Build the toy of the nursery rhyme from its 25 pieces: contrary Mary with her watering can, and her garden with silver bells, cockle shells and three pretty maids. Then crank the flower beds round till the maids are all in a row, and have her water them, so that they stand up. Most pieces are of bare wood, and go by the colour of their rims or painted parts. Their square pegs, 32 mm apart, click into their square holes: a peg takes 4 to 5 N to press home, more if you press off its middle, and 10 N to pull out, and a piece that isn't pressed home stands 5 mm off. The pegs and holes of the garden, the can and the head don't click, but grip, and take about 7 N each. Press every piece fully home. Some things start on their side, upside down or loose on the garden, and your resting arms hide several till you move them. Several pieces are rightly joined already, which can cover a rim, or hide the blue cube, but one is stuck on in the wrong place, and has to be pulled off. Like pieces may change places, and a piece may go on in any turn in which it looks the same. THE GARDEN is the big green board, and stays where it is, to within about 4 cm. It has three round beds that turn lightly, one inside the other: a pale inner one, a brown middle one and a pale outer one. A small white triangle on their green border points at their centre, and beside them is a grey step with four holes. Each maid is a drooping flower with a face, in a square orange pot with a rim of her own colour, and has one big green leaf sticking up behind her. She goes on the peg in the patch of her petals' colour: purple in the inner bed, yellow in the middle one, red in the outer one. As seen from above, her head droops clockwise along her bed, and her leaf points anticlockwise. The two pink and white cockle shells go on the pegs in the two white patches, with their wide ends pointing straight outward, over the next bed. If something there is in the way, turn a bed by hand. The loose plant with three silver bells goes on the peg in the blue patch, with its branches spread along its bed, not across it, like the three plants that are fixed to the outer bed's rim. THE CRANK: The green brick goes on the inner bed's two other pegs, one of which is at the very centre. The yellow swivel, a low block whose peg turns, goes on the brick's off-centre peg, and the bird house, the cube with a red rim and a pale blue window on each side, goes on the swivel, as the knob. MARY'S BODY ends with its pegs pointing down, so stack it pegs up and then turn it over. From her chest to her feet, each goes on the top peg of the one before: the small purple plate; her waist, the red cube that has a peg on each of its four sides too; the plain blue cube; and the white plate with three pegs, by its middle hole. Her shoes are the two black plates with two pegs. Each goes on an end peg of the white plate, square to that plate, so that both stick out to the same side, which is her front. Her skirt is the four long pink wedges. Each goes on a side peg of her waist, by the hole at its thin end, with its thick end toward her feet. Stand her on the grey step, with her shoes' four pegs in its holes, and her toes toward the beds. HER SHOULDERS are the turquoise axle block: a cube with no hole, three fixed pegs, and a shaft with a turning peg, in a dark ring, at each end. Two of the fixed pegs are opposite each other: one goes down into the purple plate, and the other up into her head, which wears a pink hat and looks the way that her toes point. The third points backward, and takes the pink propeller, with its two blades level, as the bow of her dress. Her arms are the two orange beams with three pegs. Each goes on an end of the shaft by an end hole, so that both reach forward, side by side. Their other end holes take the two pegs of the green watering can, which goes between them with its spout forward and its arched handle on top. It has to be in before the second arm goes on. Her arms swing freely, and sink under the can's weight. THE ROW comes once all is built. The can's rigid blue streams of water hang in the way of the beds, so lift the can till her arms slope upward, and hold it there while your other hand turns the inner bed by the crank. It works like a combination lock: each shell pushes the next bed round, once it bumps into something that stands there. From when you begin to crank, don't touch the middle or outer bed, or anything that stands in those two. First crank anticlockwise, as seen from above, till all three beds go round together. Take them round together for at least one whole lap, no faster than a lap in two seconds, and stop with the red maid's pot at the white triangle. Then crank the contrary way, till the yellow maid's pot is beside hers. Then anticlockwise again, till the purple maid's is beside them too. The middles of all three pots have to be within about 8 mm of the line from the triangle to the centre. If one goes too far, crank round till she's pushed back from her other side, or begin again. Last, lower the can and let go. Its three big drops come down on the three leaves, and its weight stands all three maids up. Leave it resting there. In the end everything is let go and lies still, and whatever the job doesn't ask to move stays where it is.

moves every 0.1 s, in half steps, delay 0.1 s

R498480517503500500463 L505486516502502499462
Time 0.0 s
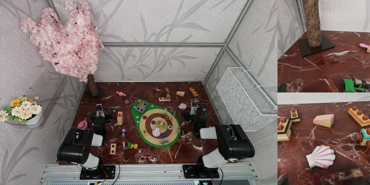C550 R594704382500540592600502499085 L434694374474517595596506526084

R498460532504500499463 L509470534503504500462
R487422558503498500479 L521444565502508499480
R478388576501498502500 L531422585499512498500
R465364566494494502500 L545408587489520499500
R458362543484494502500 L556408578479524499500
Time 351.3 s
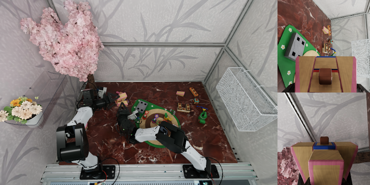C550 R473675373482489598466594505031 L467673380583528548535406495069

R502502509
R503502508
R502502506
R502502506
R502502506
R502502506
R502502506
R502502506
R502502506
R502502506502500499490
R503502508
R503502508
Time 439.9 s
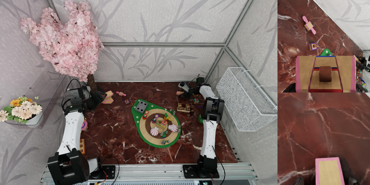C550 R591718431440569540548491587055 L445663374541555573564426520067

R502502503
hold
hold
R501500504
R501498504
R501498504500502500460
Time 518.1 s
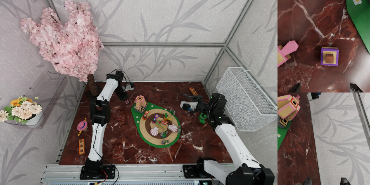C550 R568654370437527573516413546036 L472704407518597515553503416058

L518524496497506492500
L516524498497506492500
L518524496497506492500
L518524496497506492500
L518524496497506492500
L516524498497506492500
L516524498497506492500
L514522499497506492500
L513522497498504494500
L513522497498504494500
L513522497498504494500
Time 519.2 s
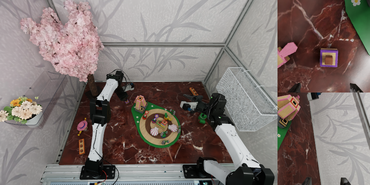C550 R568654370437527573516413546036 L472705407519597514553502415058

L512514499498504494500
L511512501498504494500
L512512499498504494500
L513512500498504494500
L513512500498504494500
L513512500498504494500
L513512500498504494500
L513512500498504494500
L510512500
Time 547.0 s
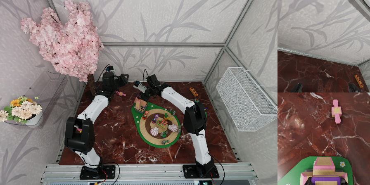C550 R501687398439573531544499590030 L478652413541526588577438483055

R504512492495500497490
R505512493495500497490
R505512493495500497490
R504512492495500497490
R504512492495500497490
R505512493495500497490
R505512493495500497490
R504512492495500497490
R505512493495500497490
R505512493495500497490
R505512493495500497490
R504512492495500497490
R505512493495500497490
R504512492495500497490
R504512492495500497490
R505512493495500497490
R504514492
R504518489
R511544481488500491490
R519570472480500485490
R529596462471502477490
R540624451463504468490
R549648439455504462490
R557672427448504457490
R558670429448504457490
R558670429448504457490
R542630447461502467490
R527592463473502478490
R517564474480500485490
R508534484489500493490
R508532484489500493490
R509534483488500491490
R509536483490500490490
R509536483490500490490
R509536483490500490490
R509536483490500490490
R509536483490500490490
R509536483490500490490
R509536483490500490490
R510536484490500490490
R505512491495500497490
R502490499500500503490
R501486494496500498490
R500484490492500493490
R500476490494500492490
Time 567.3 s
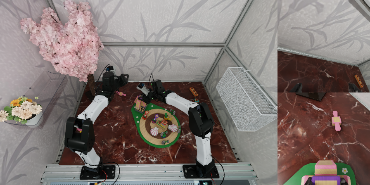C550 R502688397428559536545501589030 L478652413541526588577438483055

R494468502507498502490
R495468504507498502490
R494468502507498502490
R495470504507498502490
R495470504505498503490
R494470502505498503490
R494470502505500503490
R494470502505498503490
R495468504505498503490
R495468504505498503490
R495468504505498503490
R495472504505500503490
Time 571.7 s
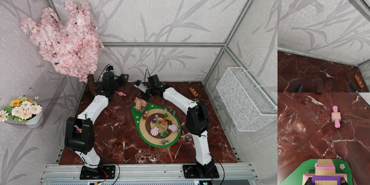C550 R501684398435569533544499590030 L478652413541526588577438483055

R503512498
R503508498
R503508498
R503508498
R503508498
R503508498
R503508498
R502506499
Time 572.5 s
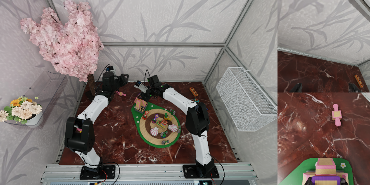C550 R502685397436570532544500590030 L478652413541526588577438483055

hold
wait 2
R501504502
R502506503
R502510503
R501510504
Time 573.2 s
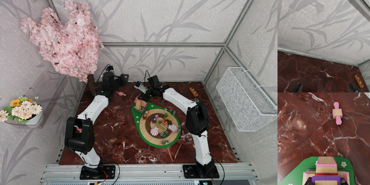C550 R502687397436571531544500590030 L478652413541526588577438483055

R501506504
R499502506
R499502506
R499502506
R499502506
R502502506
R501502504
R499502506
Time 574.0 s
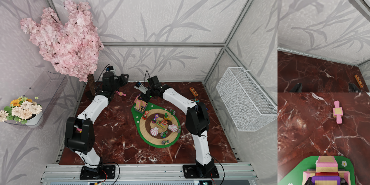C550 R502687397436570531544500590030 L478652413541526588577438483055

R501502504
R501502504
R501502504
R501502504
R501502504
R501502504
R501502504
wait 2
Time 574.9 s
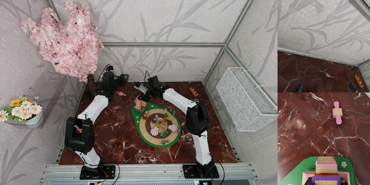C550 R502687397436570532544500590030 L478652413541526588577438483055

R500504503500502503490
R500506503
R500506503
R500506500
hold
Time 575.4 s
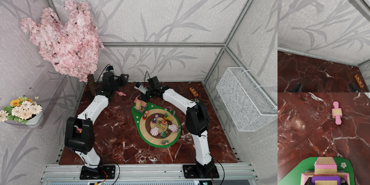C550 R502688397436570532544499590030 L478652413541526588577438483055

hold
hold
hold
R507532492491502495490
R515564483484502490490
R525590473475502481490
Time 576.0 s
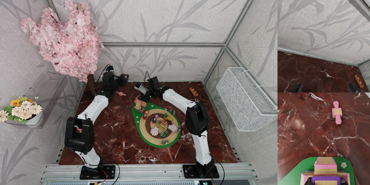C550 R502689398436570532544499590030 L478652413541526588577438483055

R535616460467504475490
R548642445463504463490
R558670429460504452490
R562666433459506461490
R562668436455508469490
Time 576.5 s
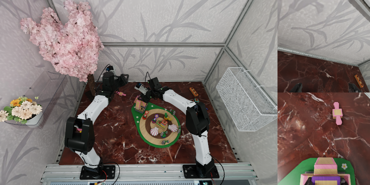C550 R502689398433567534544499590030 L478652413541526588577438483055

R560664440446508466490
R557660443438508463490
R553658441437506453490
R551654439443504443490
R555658434454504442490
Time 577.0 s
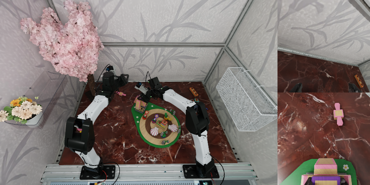C550 R501689398434569529544504590030 L478652413541526588577438483055

R561662432466504443490
R550622453477504464490
R535578473482506484490
R523550484487504490490
R511518494495502497490
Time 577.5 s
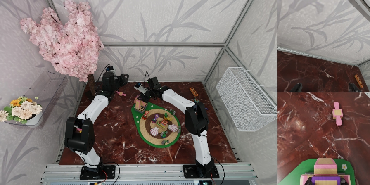C550 R501689398435568532544500590030 L478652413541526588577438483055

R510520490493502495490
R510520490495502494490
R511520491495502494490
R511520491494502492490
R511520491494502492490
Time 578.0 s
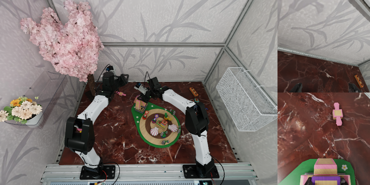C550 R501689398434568532544500590030 L478652413541526587577438483055

R511520491494502492490
R511520491494502492490
R511520491494502492490
R511520491494502492490
R511520491494502492490
R505510496498502497490 L497488477497504502500
R500500500500500500490 L493476455493508508500
R500500500500500500525 L484502411479518519500
R500502500500500500525 L477520373469528529500
R515486493500500500523 L467558345462536535500
R530470484 L462598332451542538500
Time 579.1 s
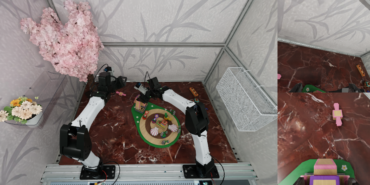C550 R501689398434568532544500590054 L473652396544541580582446482055

R554446468496502498507 L454626325446542535500
R575422456493504498506 L450628323446540532500
R608396443482516494514 L445614317451538525500
R625374435475526491511 L443594314456536519500
R643388436466542489507 L441580312464530513500
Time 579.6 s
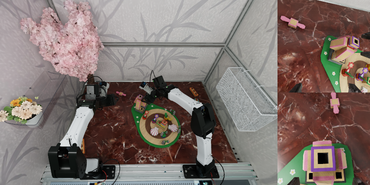C550 R518680392441575530552507585071 L458671367544569557589458482055

R654414443460554485500 L443574311468524508500
R668446455458566482500 L443570311474514505500
R678468462460572481500 L444564315479508506500
R687478463465576482500 L440566323486494511500
R690478463472578481500 L438570333491484517500
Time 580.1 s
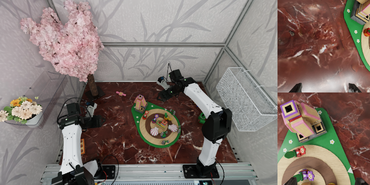C550 R547675388461587530580517557072 L440682338535578551593464491055

R690486457478576482500 L435576355491472527500
R688498451481574482500 L431580376490468533500
R683512445485572484500 L426582403486468537500
R679518443490570485500 L419584419481466538500
R670524438495568484500 L426582448482474532500
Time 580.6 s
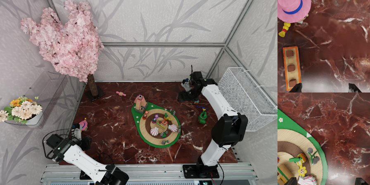C550 R589682379488595527599511505072 L420698313496585552596489526055

R664526443502564483500 L430576469487480528500
R647536448505558483500 L446560489492488519500
R634542453508552484500 L458546502495492514500
R605544469510542484500 L475524507499498508500
R585542482512532486500 L489508506
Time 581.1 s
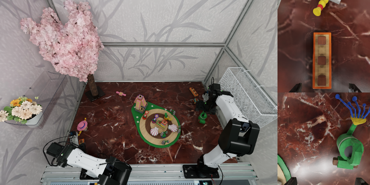C550 R614695367502597522596504471072 L411708311484587547595500533055

R555526502514520486500 L499502506
R538512516515512490500 L507504502
R520492522514506492500 L510504503
R512482519511502494500 L510504500
R506482511508500497500 L511504501
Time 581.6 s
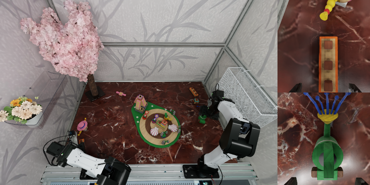C550 R620701367508596525593502464072 L410708312481586547594503533055

R505484506505500496500 L511504501
R505484506 L511504501
R504484505 L510504500
R504484505 L510504500
R504484505 L510504500
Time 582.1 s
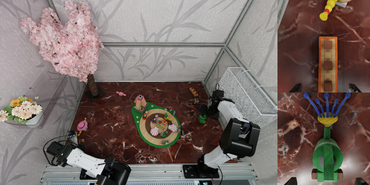C550 R620701367508596526593502464072 L410708312481586547594502533055

R505484503 L510504500
R505484503 L510504500
R505484503 L510504500
R504484505 L510504500
R504484505 L510504500
R504484505 L510504500
R505484503 L509504498
R505484503 L509506498
R505486503 L509506498
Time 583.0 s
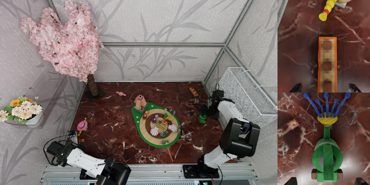C550 R620701367508596526593501464072 L410708312482586547594501533055

R504486505 L509504498
R504486505 L509504498
R504484505 L509506498
R504486505 L509506498
R504484505 L509506498
R504484505 L509506498
R504484505 L509504498
R504486505 L509506498
R504486505 L509504498
R504486505 L507504499
R504486505 L506502498
R504486505 L506502498
R504486505 L506502498
R501486504 L504502499
R500488503 L504502499
R500492500 L504502499
R500496500 L503502500
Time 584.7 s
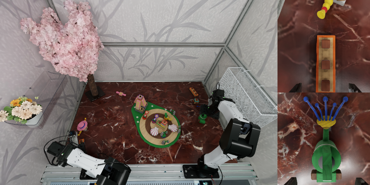C550 R620700367509596527593501464072 L411708312483587547594501533055

L503502500
L503502500
hold
R502512503 L499514508
R503528508 L497530515
R504544512 L492540522
R504560512 L481542525
R502572506 L474532525502496506500
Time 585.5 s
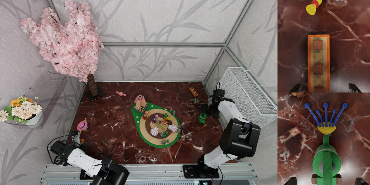C550 R621702370510595530593501464072 L413716314488588546595497531055

R501572504494498502500 L471524525505496509500
R501560502 L470516521505496509500
R501550502 L474512518503496510500
R500540500 L477504513502496509500
R499536496495500504500 L482500509502496509500
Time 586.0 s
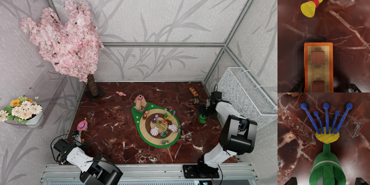C550 R622707372510594531593501464072 L410719317486587547595498532055

R497534490492500503500 L487502503
R497534487492500503500 L491500502
R496534485491500505500 L493500501
R496534485491498505500 L493500501
R496534485491498505500 L493500501
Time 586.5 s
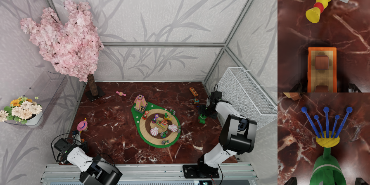C550 R622707372511594532593501464072 L410719317485587547595499533055

R496534485491498505500 L493500501
R495534487491500505500 L493500501
R495534487491500505500 L493500501
R495530487492500503500 L494500502
R494524489495500504500 L496500501
R495520491495500504500
R495518491
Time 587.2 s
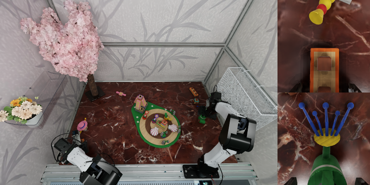C550 R622709372510595530593501464072 L409719318483587547594500533055

R497518492
R497518492
R497518492
R497518492
R497518492
R497516492
R497514492
R498506497
hold
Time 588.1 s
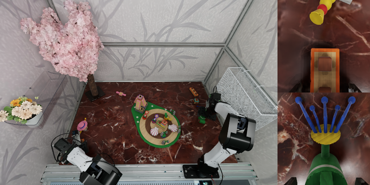C550 R622711371510596528593501464072 L409719318483587547594500533055

hold
hold
R500502500500498500460 L500500500500500500460
R500502500500498500460 L500500500500500500460
R500502500500500500460 L500500500500500500462
R499502498500500500460 L500500500500500500470
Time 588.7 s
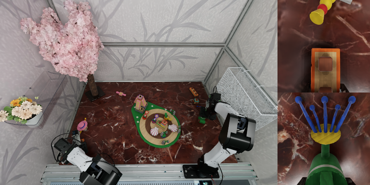C550 R622711371510595528593501464045 L409719318483587547594500533030

R499502498500500500460 L500500500502500499470
R499502498500500500460 L500500500502500499470
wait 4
R498476501 L503476500
R495452504501500502490 L504452499500500500490
R468420530517500509490 L529430492484508502490
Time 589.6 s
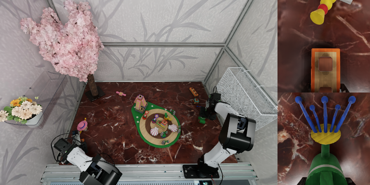C550 R622710370509596527593501464045 L409717317484587547594500533031

R443392560535498518490 L552414485470518503490
R404384598553496532490 L570426488454528513490
R374388622565494543490 L573446483441528518490
R351400627568490554490 L565442512455524533490
R340404626568486561490 L549424543473516547490
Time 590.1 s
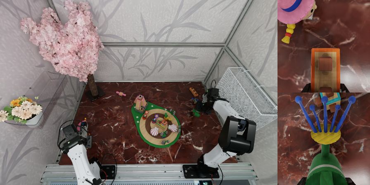C550 R602698386488585551592529472045 L425702323485593533599516499031

R329406606566480568490 L545404574503504546490
R323406588561474571490 L547394593524496540490
R317404562555466574490 L561394594540490525490
R315398546552460573490 L576392593547490514490
R317398516547452573490 L595394588551492500490
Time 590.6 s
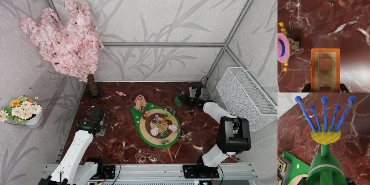C550 R569689397449556565573568499045 L444686341477586545594532488031

R319400492543448571490 L606394587552492492490
R332406464536444566490 L619398577552492482490
R344408447533442561490 L630398571551492475490
R373416439527446550490 L640402558550494466490
R395426437523450543490 L646404550546494461490
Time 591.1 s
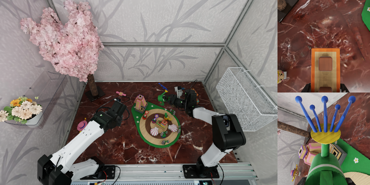C550 R540682388416525549541588526045 L472672352491575565597522488031

R426434448520460532490 L653412540542494457490
R447444458517468525490 L658416533539494452490
R470448478518480516490 L664428524533494448490
R483450491516490510490 L666436520529494447490
R490460497515494506490 L658456523525494447490
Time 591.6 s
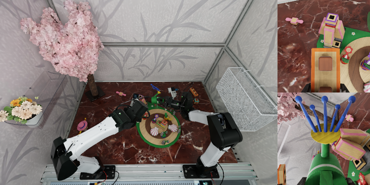C550 R533676382408513538527590535045 L505665355513565575599499484031

R492466499512496506490 L649476525522494450490
R492468499511496504490 L617496533518490461490
R492468499511496504490 L597506536515490468490
R492470499511496504490 L564500536515490473490
R492470499511496504490 L543492532514490479490
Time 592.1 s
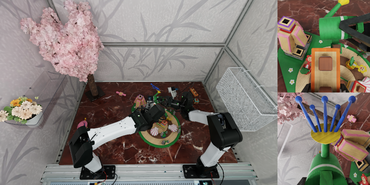C550 R533676382408512537526590535045 L524673358521561576598485484031

R492470499511496504490 L523476523513492485490
R492470499511496504490 L510476515511494491490
R492472499511496504490 L503476510511494494490
R493474501510498503490 L502478509509494495490
R493476501510498503490 L501480507509494495490
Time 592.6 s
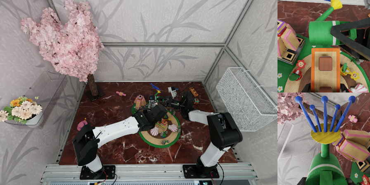C550 R533675382408511537525590536045 L527672360524558578597481485031

R493476501510498503490 L501482507508494497490
R493476501510498503490 L501482507508494497490
R493478501508498501490 L499482506508494497490
R493478501507498502490 L499482506508494497490
R493478501507498502490 L499482506508494497490
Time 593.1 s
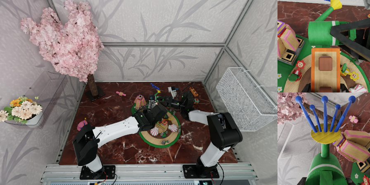C550 R533675382408511537525590537045 L527672360524558578597480485031

R493478501507498502490 L499482506508494497490
R493478501508498501490 L499482506508494497490
R493478501508498501490 L498484507508494497490
R496478501507498502490 L499486506506496498490
R497478502508498501490 L500488503
R497478502508498501490 L501490502
R497478502508498501490 L501492502
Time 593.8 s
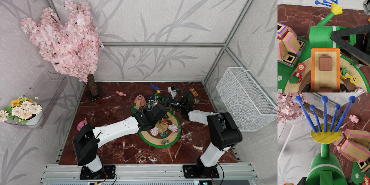C550 R532675382407511536525590537045 L526671361523556580597480486031

R497478502508500501490 L501492502
R497478502508500501490 L501492502
R497480502508500501490 L501492502
R497480502508500501490 L501492502
R497478502508500501490 L501492502
R497480502508500501490 L502492499
R497480502508500501490 L502492499
R497480502508500501490 L502494499
R497480502508500501490 L502494499
R497480502508500501490 L502494499
R497480502507500502490 L502494499
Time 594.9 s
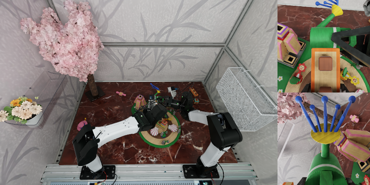C550 R532675382407510536525590537045 L526671361522556580597480487031

R498482504507500502490 L502494499
R500484503 L502494499
R500488503 L502494499
R501490502 L502494499
R501492502 L502494499
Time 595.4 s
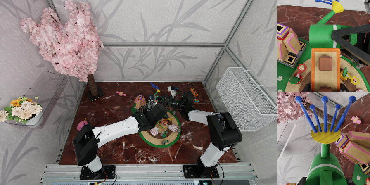C550 R532673382407509536524589539045 L526671361522555580597480487031

R501492502 L502494499
R501492502 L502494499
R501492502 L502496499
R501492502
R501492502
R501492502
R501494502
R500496500
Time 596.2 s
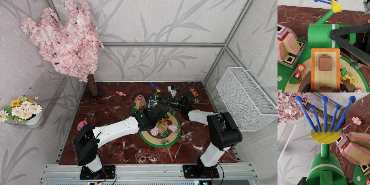C550 R532673382407509536524589540045 L527670361523555580597480487031

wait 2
L501504504
L502510506498500501490
L503514508
L505518509
L505518509
L503520508
L502522506
